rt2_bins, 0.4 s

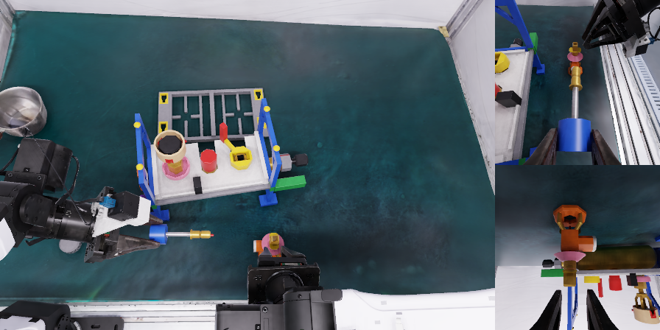R 123 -56 112, 71 3 -71, -1 100 4, 26. L 151 143 143, -1 -87 -50, -100 1 0, 30. Camera -14 21 724, 44 -5 -90, -2 -100 5

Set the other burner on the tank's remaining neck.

0 128 128 128 127 128 128 182 128 128 128 128 128 128 255
